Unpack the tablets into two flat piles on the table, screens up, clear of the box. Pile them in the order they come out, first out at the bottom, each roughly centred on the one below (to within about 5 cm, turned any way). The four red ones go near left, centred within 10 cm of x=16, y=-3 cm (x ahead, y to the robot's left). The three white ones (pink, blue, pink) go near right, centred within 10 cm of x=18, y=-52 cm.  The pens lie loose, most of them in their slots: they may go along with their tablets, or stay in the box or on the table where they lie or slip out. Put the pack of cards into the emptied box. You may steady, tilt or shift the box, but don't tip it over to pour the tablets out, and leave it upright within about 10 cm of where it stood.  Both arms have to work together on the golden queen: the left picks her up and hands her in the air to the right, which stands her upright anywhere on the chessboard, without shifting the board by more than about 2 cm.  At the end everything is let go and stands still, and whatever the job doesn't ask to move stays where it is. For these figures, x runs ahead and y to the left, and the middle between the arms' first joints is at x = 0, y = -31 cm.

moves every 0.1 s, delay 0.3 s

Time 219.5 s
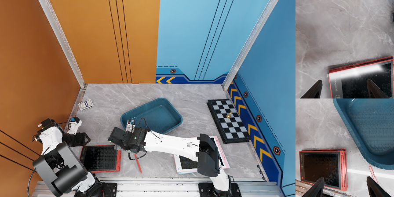C550 R472687333470588538595532502071 L411699342527590535596473495075

R532481504501494500500 L487499535504510508500
R533482504502493500500 L487498536504512509500
R542488502501493498500 L486498545504514510500
R532487502501494499500 L489498534504512508500
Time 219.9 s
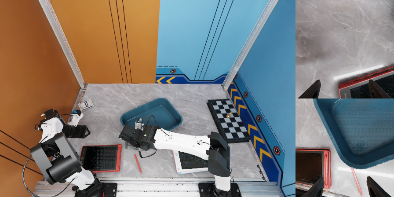C550 R484688335476590536597525504071 L408698354525590535597478485079

R531486504502494500500 L489499534504512508507
R533489503502493499500 L489499535503513508507
R542491503501493497500 L487499543503515509500
R532489503501494499500 L492500533503512507500
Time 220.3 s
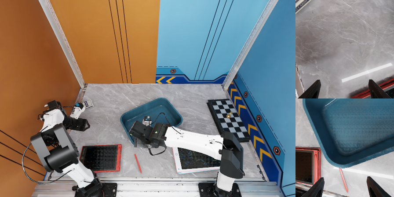C550 R495687336477591535597521508071 L404698365523591535596485474080

R532488503502494499500 L492500530502512507500
R536491501501493498500 L491501532502513508500
R543493501501492497500 L489500542503515509500
R533491502501494498500 L493502531502513507500
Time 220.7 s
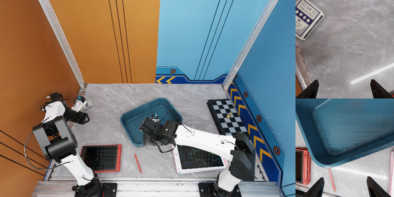C550 R506686339479591535598518512071 L401697377521591535593493464085

R533491501501493498500 L493502529501513507507
R535494500501492497500 L492502531500514507507
R543497499500492496500 L490502540501515508500
R535494500500494497500 L494504529501513507500
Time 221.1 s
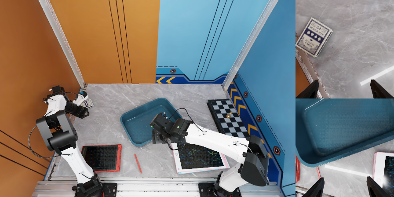C550 R517685341480591535598515516071 L397697390519591536588501452088

R534494499500493497500 L496505526500513506500
R536496498500492496500 L494504528499514506500
R543498498500491495500 L490503539501515508500
R534496497500493496500 L495506528500512506500
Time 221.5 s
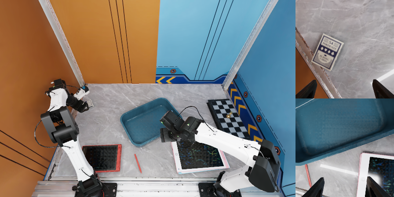C550 R528685343482592535597512519071 L394696401517592536582507443091

R534495497500492496500 L502509508497509503500
R536497497500491496500 L505509495495506501500
R542499498499491496500 L503507495497504501500
R533498496499492497500 L501506499498503501500
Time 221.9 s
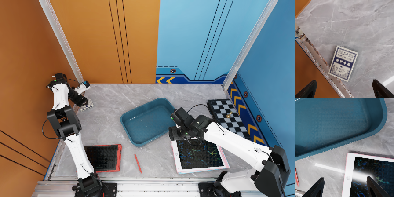C550 R539685345484593534597508522071 L391695413514591539575515436091

R525497494499491497500 L500506501
R520498493499491497500 L500506501
R521499493499493498500 L501505501
R520499494500494498500 L501504500
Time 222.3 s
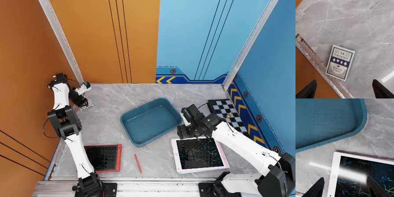C550 R550684347487593534597504525071 L392696411515592536573514433091

R516499493500495499500 L501502500
R513498493500495499500
R511498493499495499500
R510498493499496500500
